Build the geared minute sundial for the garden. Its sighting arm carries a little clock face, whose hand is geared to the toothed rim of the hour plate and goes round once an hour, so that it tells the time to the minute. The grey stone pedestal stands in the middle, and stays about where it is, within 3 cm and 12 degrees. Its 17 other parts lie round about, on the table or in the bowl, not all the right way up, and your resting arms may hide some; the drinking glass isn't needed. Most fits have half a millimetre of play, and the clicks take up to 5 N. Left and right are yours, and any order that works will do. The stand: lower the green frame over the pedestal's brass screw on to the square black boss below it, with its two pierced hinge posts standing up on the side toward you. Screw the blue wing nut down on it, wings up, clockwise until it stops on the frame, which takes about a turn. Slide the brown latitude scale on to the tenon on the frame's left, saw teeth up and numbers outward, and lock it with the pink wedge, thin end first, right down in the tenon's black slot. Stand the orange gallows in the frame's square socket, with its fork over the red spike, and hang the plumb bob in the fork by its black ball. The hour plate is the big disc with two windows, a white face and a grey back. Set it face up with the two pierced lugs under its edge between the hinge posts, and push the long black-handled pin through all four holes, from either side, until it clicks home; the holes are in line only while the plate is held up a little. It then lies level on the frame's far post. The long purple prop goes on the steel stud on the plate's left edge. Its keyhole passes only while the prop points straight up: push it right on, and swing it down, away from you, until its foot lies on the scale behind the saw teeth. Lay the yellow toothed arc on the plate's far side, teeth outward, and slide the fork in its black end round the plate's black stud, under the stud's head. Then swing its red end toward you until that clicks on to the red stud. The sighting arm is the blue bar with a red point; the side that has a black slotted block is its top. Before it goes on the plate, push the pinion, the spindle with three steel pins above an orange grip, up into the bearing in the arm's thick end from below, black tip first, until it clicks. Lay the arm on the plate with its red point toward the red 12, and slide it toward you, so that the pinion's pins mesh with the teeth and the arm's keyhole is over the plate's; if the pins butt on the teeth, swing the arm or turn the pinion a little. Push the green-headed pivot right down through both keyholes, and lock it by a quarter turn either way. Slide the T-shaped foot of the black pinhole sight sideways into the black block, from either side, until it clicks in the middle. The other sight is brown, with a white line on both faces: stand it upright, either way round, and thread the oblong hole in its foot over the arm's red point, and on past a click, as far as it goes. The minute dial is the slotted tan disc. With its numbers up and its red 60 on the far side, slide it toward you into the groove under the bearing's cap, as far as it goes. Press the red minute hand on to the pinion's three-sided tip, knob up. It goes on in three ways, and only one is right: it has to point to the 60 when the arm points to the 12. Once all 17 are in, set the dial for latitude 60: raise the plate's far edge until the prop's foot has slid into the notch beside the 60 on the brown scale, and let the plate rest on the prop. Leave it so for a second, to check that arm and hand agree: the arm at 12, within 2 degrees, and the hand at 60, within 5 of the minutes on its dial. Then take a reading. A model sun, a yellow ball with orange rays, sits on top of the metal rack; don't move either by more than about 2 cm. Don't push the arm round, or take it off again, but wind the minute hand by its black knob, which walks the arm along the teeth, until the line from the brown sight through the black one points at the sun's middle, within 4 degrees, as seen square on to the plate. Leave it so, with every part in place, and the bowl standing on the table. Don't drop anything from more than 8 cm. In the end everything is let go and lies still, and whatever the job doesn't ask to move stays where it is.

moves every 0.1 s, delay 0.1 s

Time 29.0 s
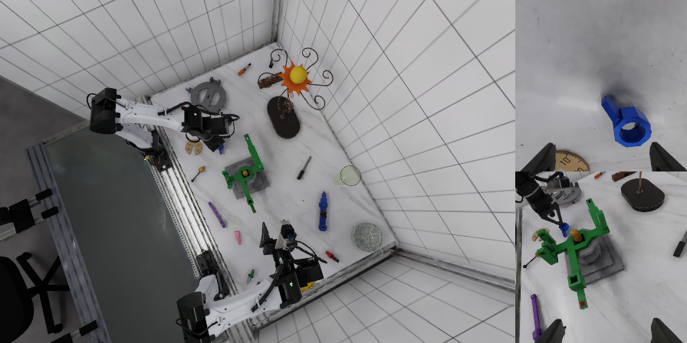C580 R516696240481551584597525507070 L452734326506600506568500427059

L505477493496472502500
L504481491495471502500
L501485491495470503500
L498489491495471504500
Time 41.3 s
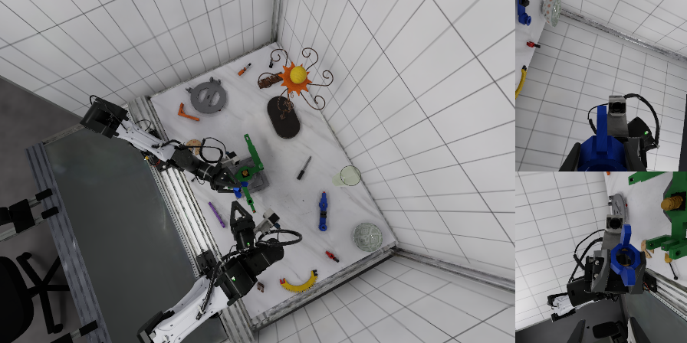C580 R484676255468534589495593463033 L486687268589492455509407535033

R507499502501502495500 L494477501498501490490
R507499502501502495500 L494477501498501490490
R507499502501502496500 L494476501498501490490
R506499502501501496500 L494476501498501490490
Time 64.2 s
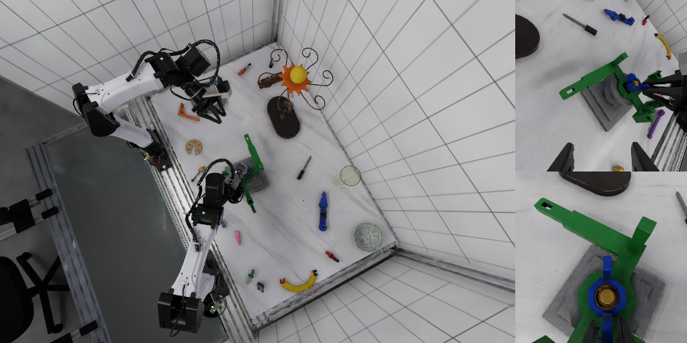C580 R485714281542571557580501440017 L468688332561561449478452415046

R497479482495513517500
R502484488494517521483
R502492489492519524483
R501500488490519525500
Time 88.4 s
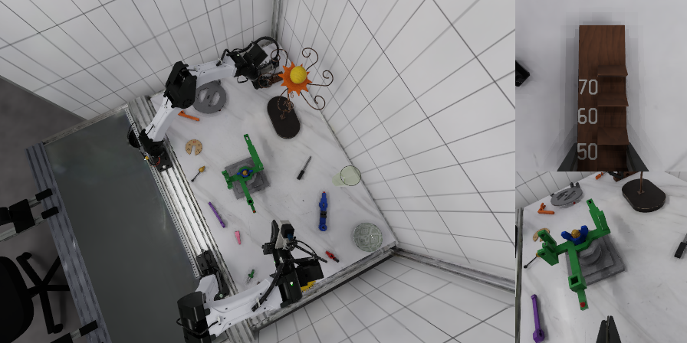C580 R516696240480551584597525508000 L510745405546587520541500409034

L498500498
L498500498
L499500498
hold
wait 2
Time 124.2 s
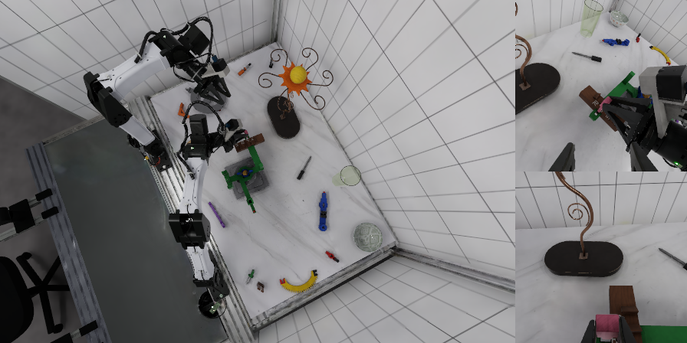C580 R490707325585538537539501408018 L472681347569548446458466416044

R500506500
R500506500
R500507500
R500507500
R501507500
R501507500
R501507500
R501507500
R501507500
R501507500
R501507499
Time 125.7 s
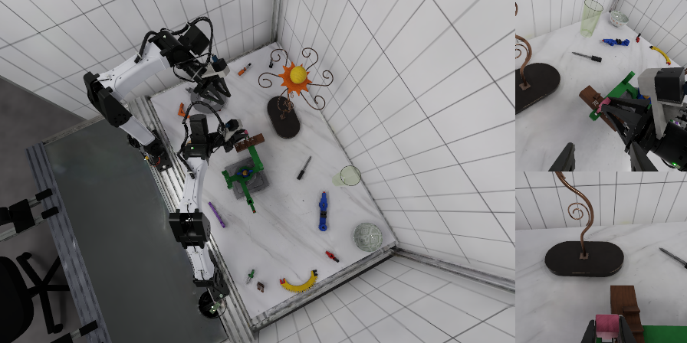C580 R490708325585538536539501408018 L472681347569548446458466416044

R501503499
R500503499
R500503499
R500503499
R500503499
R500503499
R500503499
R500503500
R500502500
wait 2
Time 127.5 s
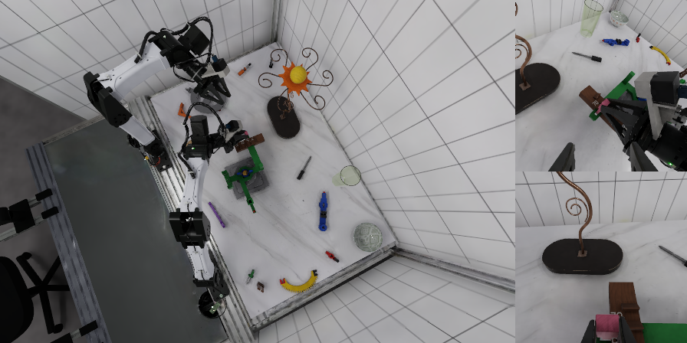C580 R490710325585538536539500408018 L472681347569548446458466416044

R500500501
R500500501
R500501501
R500501501
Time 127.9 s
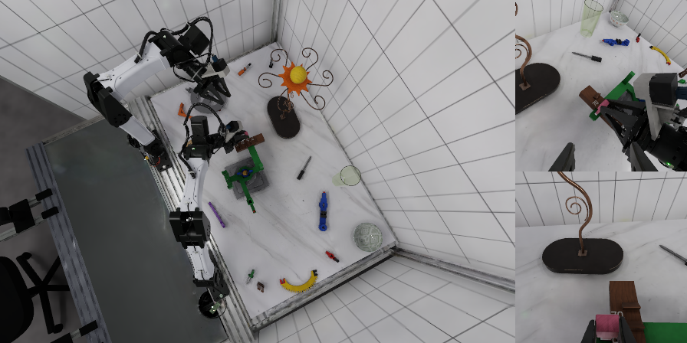C580 R490710325585538536539501408018 L472681347569548446458466416044

R500501501
R500504501
R500506501
R501508501
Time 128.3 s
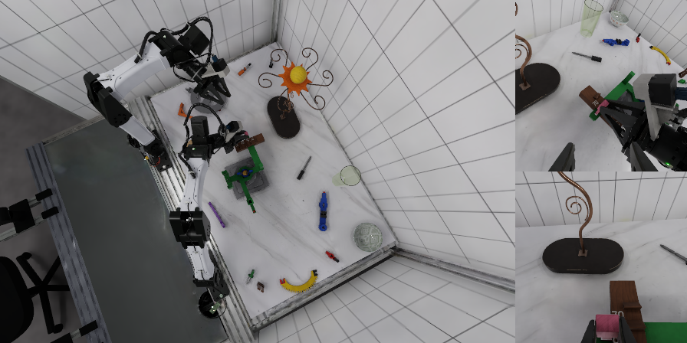C580 R490711325585538536539501408018 L472681347569548446458466416044

R501509501
R500509501
R500509501
R501508501
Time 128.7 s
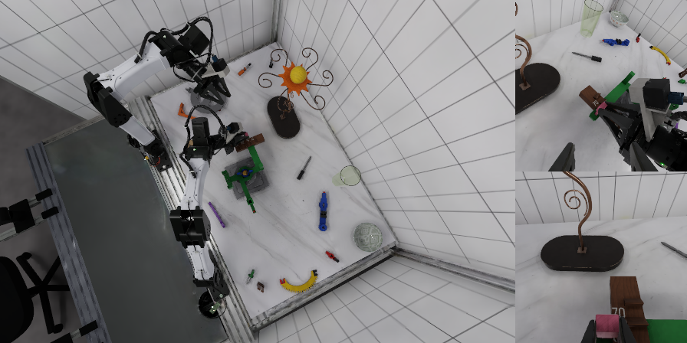C580 R490714325585538536539501408018 L472681347569548446458466416044

R501507501
R501506500
R501505500
R500507500499499501490
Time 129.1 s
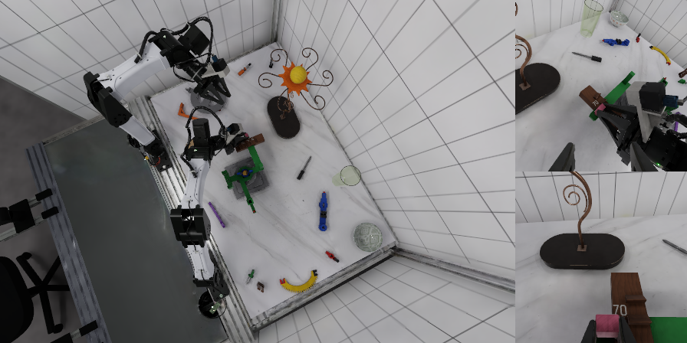C580 R490716325585538536539502408018 L472681347569548446458466416044

R500508499497499501490
R499511499496499501490
R499514499495498502490
R499516498494498502490
R498519498493498502490
R498522497493497503490
R497524497492497503490
R497527496491497503490
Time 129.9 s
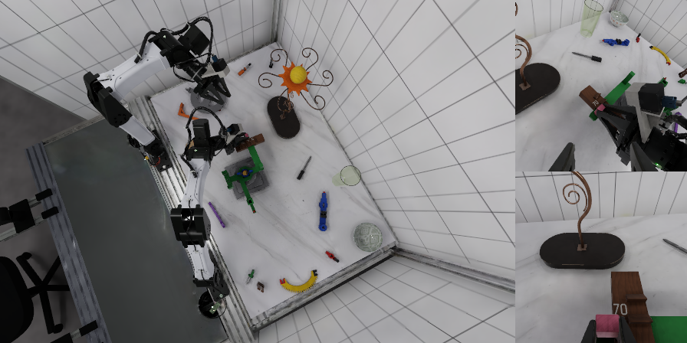C580 R489716325585537536539502408018 L472681347569548446458466416044

R497529496490496504490
R496532495489496504490
R496535495488496505490
R496538494487496505490
R495541494486495506490
R500500500500500500490
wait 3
R500502500500500500514
R500502500499500500510
R500502500499500500508
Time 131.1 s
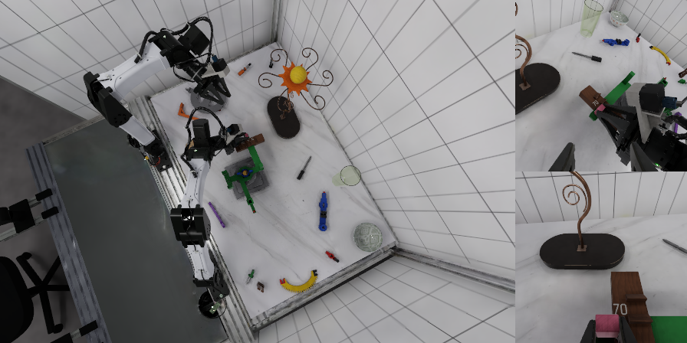C580 R489716325585537536538502408028 L472681347569548446458466416044

hold
hold
hold
hold
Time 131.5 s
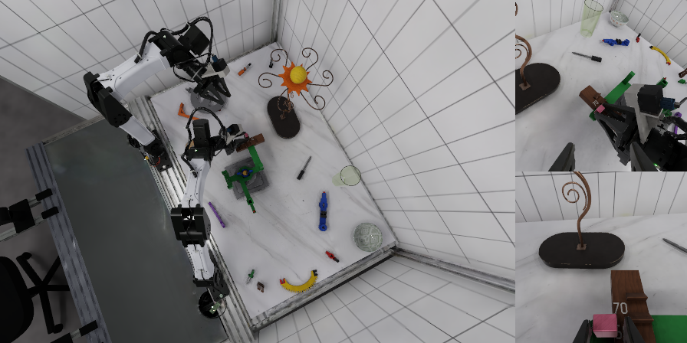C580 R489717325585537536538502408027 L472681347569548446458466416044

R490490495501500500500 L495508506500494506516
R479480489 L491516513500487512516
R475469486502492502500 L486523519500482517509
R477456483504485504500 L484525522500479520500
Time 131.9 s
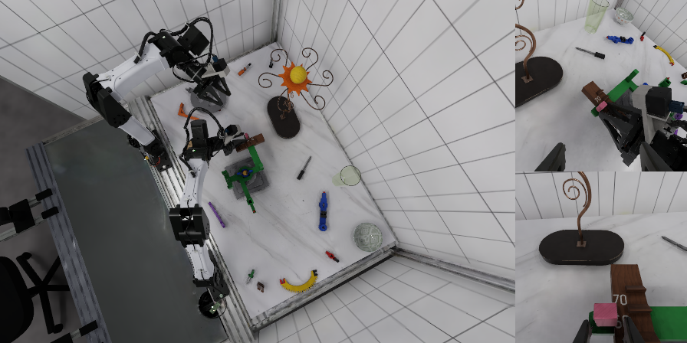C580 R485718324585538537540499408027 L470685349570553451468462413060

R494447476506481505500 L484524523500479519500
R509442473508480505500 L485524522499480519500
R515451480508482504500 L487521518499483516500
R512461480506479504500 L487520518500484515500
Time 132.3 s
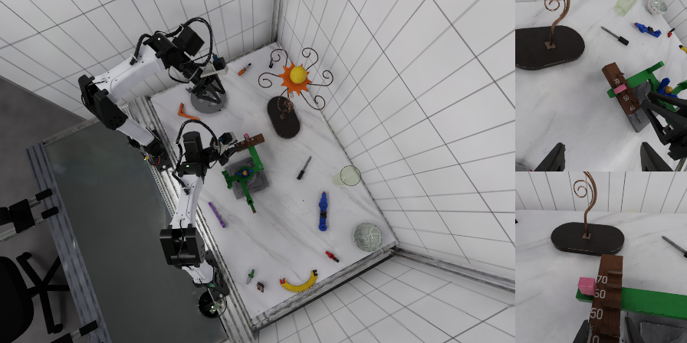C580 R485708312576542549553502415027 L466691354567564462492456410060

R505469479504476504500 L485521518500483515500
R501474478503476503500 L486518517500484514500
R501469477505476503500 L486519517500484515500
R502467475506474503500 L487521518499484515500
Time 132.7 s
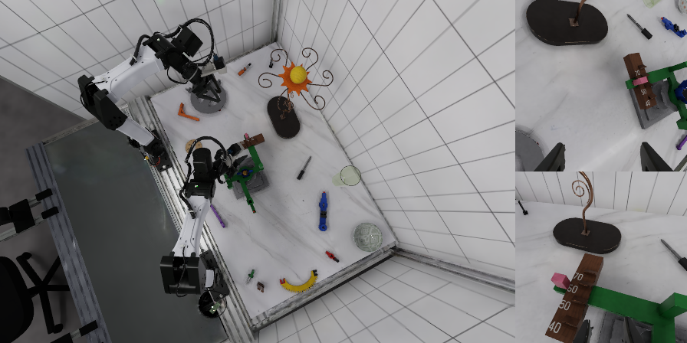C580 R489705302565547560566503425027 L463696359563572470510455411060

R501472475504475503500 L487522517499485515500
R501473473504475503500 L485524516498485516500
R498476472503474504500 L484525515497485517500
R496482469502474504500 L483527513496485517500
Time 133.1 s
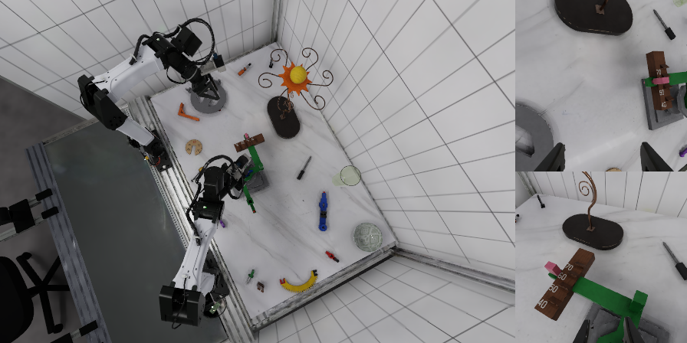C580 R493701291551550570578507438027 L460699363558579478527457414060

R497483467502473504500 L482529514496485518500
R495485465502472504500 L481530514496484519500
R494487467502473504500 L482528514496484518500
R492487466503472504500 L482526518497483519500
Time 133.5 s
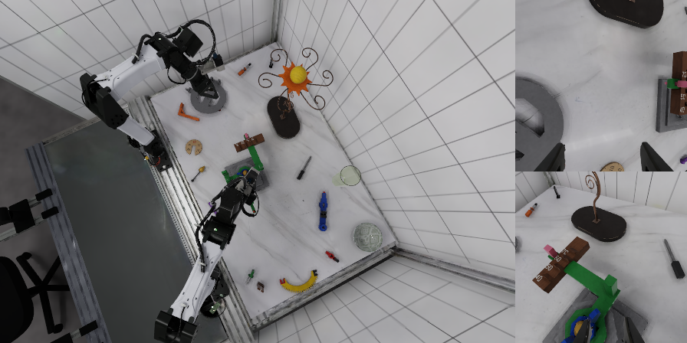C580 R499698278537552577586512450027 L456705366549585483544459420060

R491486465503470504500 L482525521498481519500
R488489473503474503500 L485520519499484516500
R487485473504473502500 L485518520500484516500
R486480473506472501500 L484517520500484516500
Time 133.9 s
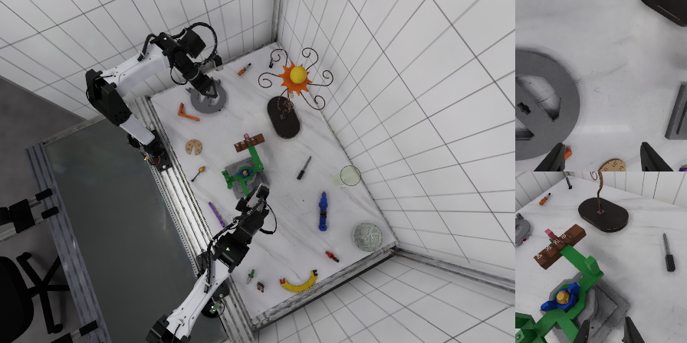C580 R502697268521555581592517465027 L452711370539591487560464429060

R489477475507475500500 L485516518500485515500
R493474473508476500500 L484519517499485516500
R494478472508475501500 L483520517499484517500
R494483475507477501500 L484518516499486515500
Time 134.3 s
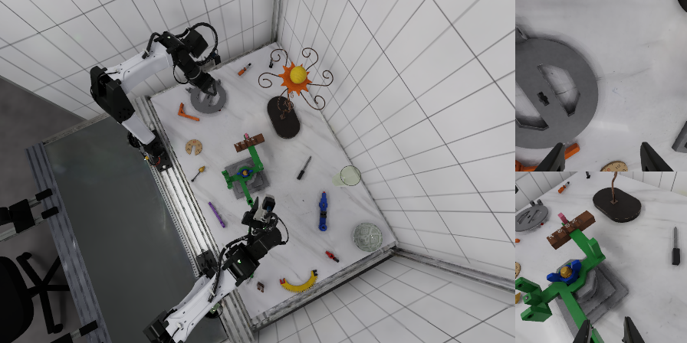C580 R506695258507554584595521479027 L450715375529595491573472438060

R496489473506478502500 L482521518499484517500
R495490472506478502500 L480523519499482519500
R499487471507479501500 L479526522499480521500
R500487472507480500500 L478528522499479522500
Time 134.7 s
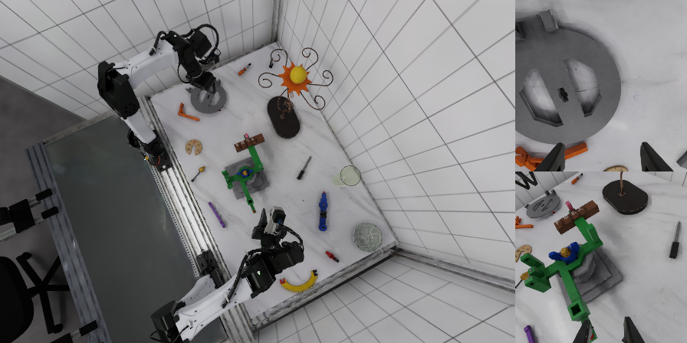C580 R513696247495555583596524489027 L446721379517598492585482450060

R490487483508483500500 L481520516500484517500
R489491489507486500500 L484518513500487514500
R491493492507489500500 L486516510500490512500
R498494494507491500500 L487517510499491511500
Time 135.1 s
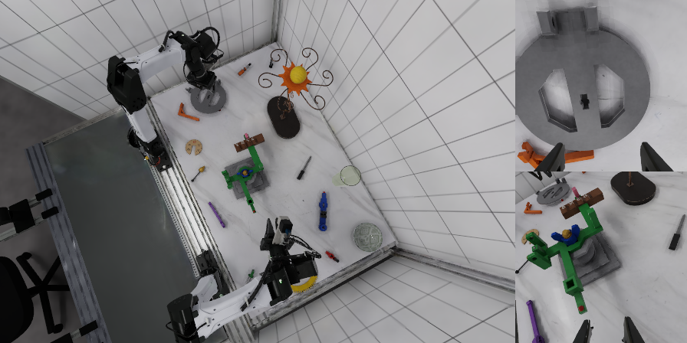C580 R515698242485556581597525500027 L443727383507599492592491462060

R501495494507493500500 L488518509499492511500
R498492497507494500500 L489514508500494509500
R495486500508495500500 L493511505501497507500
R494483502508496499500 L495510503501499506500
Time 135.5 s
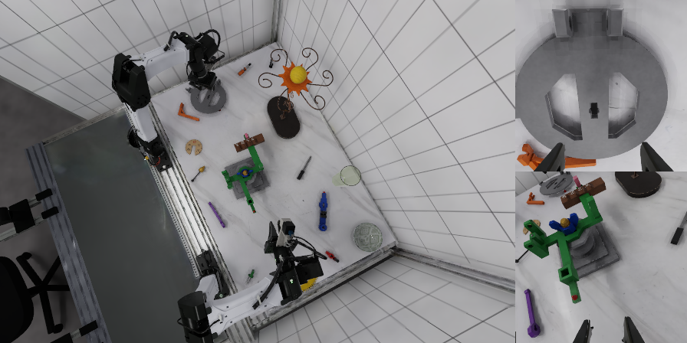C580 R517701240482557580597525504027 L442730384502600491594495467060

R494483503508497500500 L497512502501500505500
R494484503508498500500 L498514500500501505500
R495484503508499501500 L497515499500501505500
R495484503508499501500 L495515497498501506500
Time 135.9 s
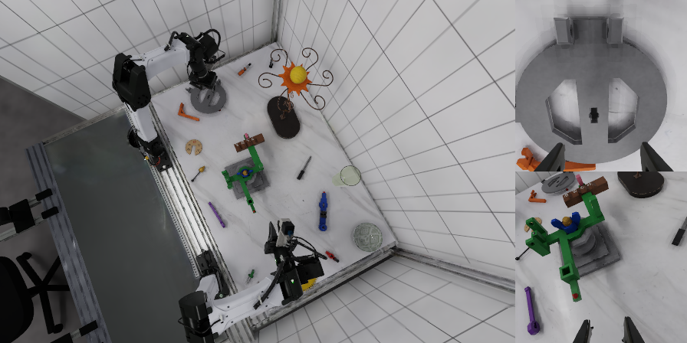C580 R517701240481557580597524505027 L443731386503600492594494467060

R495484503508499501500 L494515495497501506500
R495484503508499501500 L494513495497501506500
R495484503508499501500 L494511495498501506500
R495484503508499501500 L494510496498501505500
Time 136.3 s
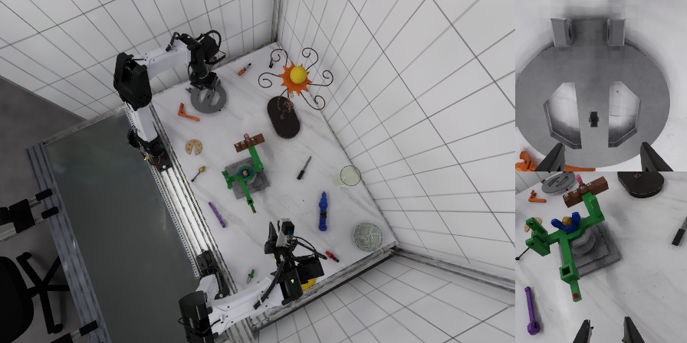C580 R517700240481557580597525505027 L443732385503600492594495467060

R495485503508499500500 L494510496498501505500
R496487503506499500500 L494510496498501505500
R496490502504499499500 L494510496498501506500
R497491501503499499500 L494510496498501506500
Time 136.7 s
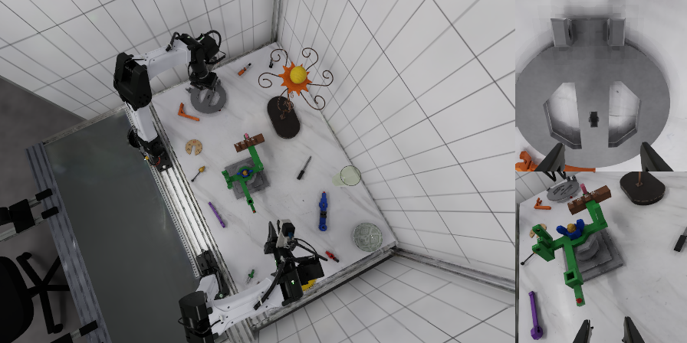C580 R516699240480553582596526506027 L443733385502600491594495467060

R497492501503499499500 L494509496499501505500
R498492501503499499500 L494506496499501505500
R498493501 L495505496499501504500
R498493501 L495505497500501504500
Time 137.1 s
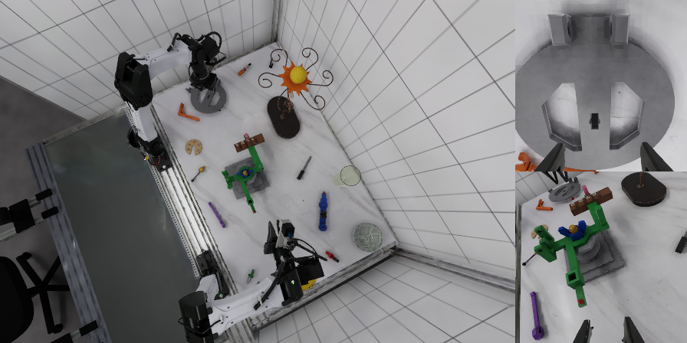C580 R516698240480552583596526507027 L442734385502600490594495467060

R499494501 L495504497500501504500
R499494501 L495504497500501504500
R499494501 L496504498500501504500
R499494501 L496504498500501504500
R499494501 L496504498500501504500
R499495501 L496504498500501504500
R499496500 L496504498500501504500
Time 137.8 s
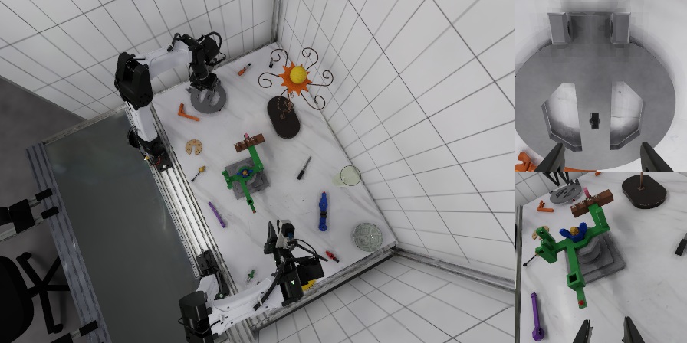C580 R516697240480551583596526508027 L442734385501600491594496467060

R499497500 L496504498500500504500
R499497500 L496503498499500503500
R499498500 L496503498
R499498500 L497502498
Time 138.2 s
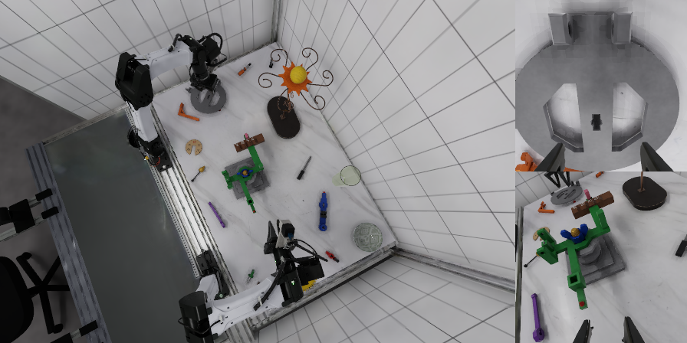C580 R516697240480551584596526508027 L442734385499600491594498466060

R499498500 L497502498
R499498500 L497502497
R499498500 L497501497
R499498500 L496507500500499501500
R499498499 L496512503502498501500
L497518503
L499519504
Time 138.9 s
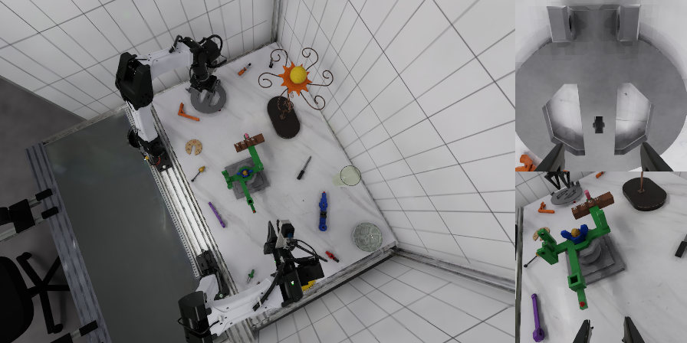C580 R516697240480551584596525508027 L441737384498600491594499467060

L501518504
L502516503
L501513502
L500511501500499500500
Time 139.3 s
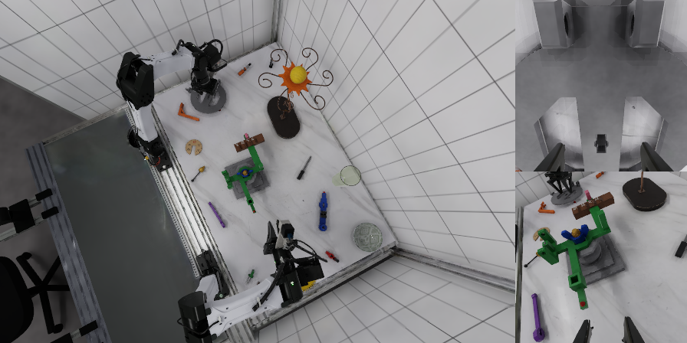C580 R516697240480551584596525508027 L441742384498600492594499467060

L500510500
L500509500
L499509498499500501500
L499508496
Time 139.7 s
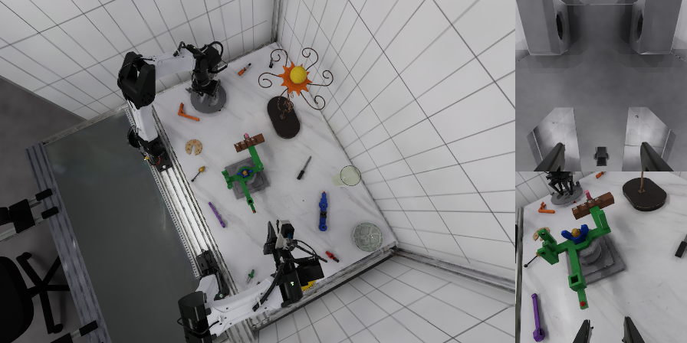C580 R516697240480551584596525508027 L441744384498600491594500467060

L499506497
L499505498
L500503500
L500502500
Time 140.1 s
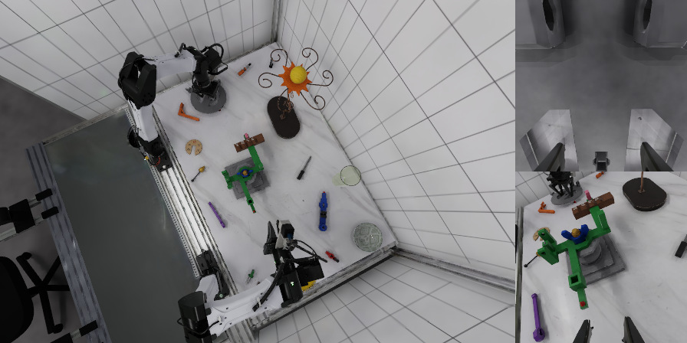C580 R516697240480551584596525508027 L440745384497600491594500467060

L500502500
L499502500
L499502500
L500502500
L499502500
L499502500
L499502500
L499502500
L499502500
L499502500
L499502500
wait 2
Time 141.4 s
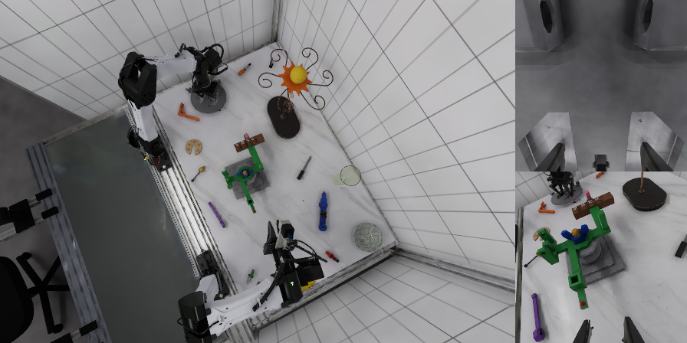C580 R516697240480551584596525508027 L440746383497600491594500467060

L500500500500499500460
L500500500500499500460
L500500500500500500460
L500500500499500500466
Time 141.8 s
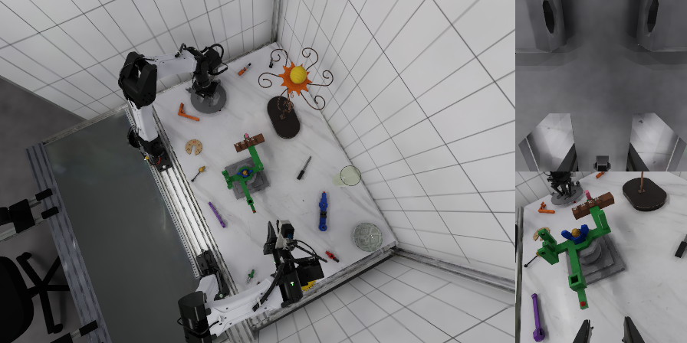C580 R516697240480551584596525508027 L440746384497600491594500467035

L500500500499500500466
L500500500499500500466
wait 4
L498485497
L496470496499500502490
L495464495
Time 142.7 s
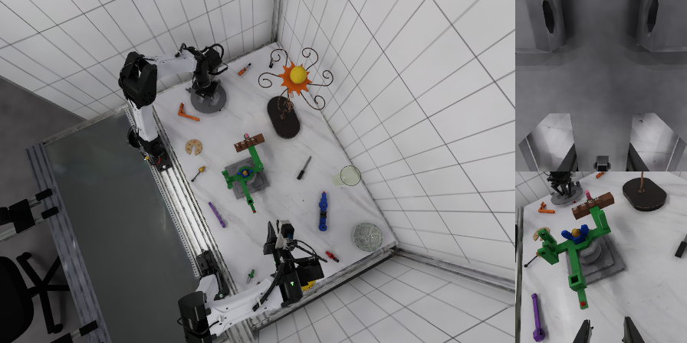C580 R516697240480551584596525508027 L440745383495599489594501467035

L499453496503501501490
L501447495505502501490
L502442494507503501490
L509439492511504499490
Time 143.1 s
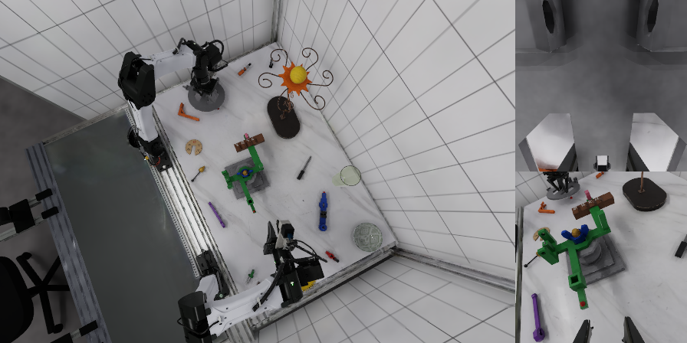C580 R516697240480551584596525508027 L441736382493599489594503465035

L512440490513505499490
L513442488513505499490
L517444487515506498490
L518446486516506497490
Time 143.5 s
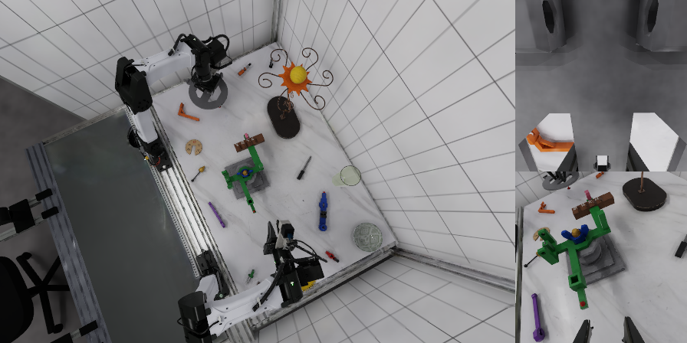C580 R516697240480551584596525508027 L447723379492600499591506458035

L518446484517506496490
L511456491514504496490
L512457491514503494490
L514458488515504494490
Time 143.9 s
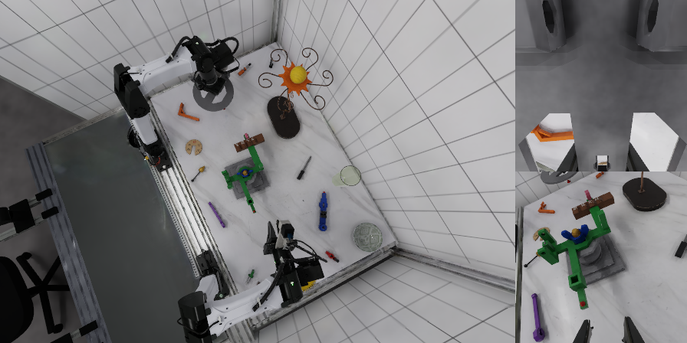C580 R516697240480551584596525508027 L454714373494599509587510452035

L519453484517505492490
L517457487515505492490
L517457487515504489490
L517458487516503488490
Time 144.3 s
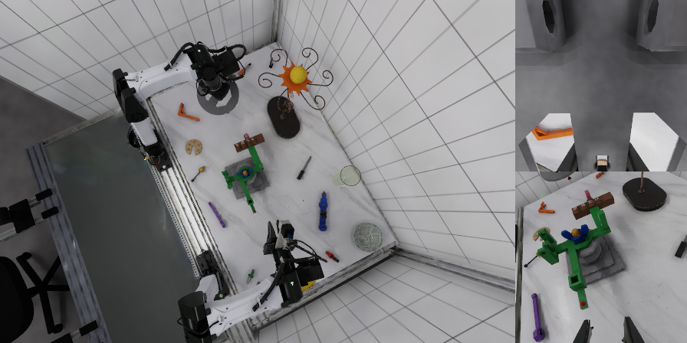C580 R516697240480551584596525508027 L460707366498598519583512445035

L522455484518504486490
L520459487516504486490
L519460485515504485490
L519461482515504484490
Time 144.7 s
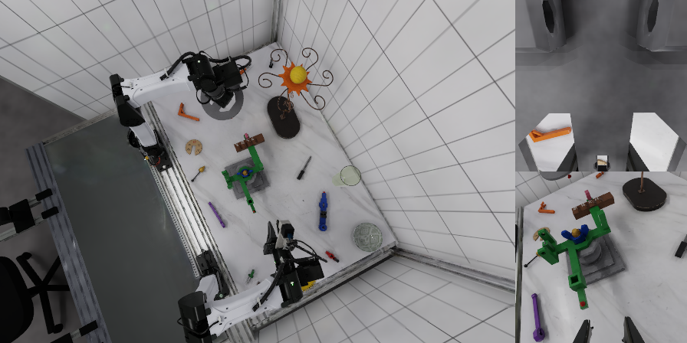C580 R516697240480551584596525508027 L466702358505596528579513440035

L521461477516505483490
L516466481514504485490
L514468482513503484490
L513468481512502483490
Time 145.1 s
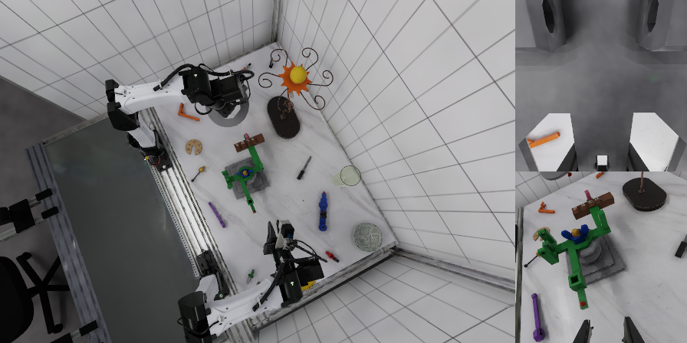C580 R516697240480551584596525508027 L472697349515592535575513435035

L516464475513503480490
L515465479511503481490
L513465479510503480490
L512466477510502479490
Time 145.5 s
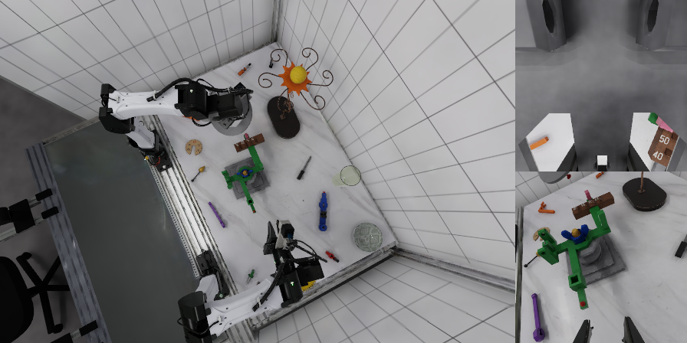C580 R516697240480551584596525508027 L476693339526588540570511430035

L512466471510503477490
L511467477508502479490
L510467478506502477490
L508467476505501475490
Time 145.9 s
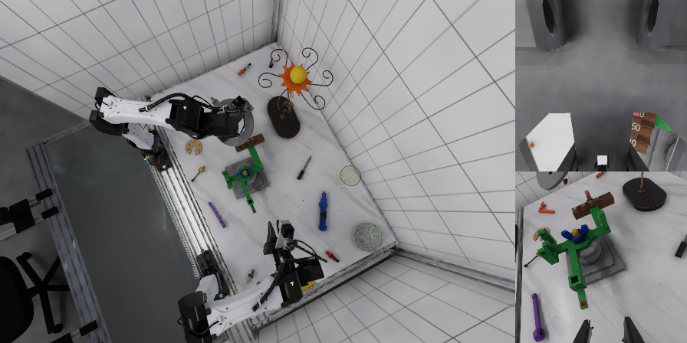C580 R516697240480551584596525508027 L478691328538582542566508425035

L507467469505503474490
L507467475504502476490
L507467476502501475490
L504469475501500474490
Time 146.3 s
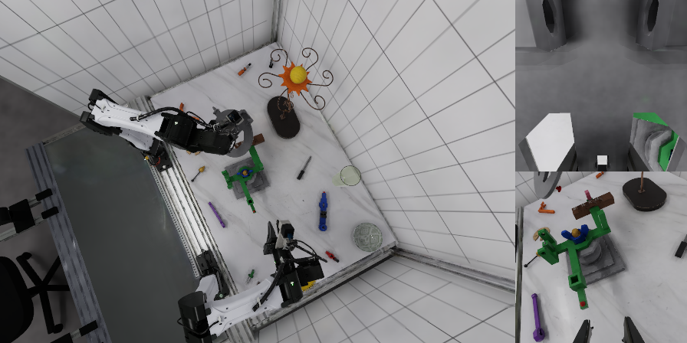C580 R516697240480551584596525508027 L479689317551576541561503421035

L501469467500502472490
L502469475499501475490
L501469477497500474490
L499470476496500473490
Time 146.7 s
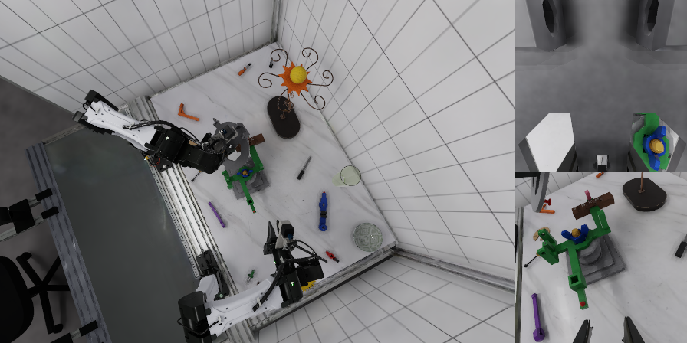C580 R516697240480551584596525508027 L478689306563568538555496416035

L495473468495502472490
L498472476494501476490
R491501502496500502507 L497473478492500475490
R482501504492501503507 L495475477490500473490
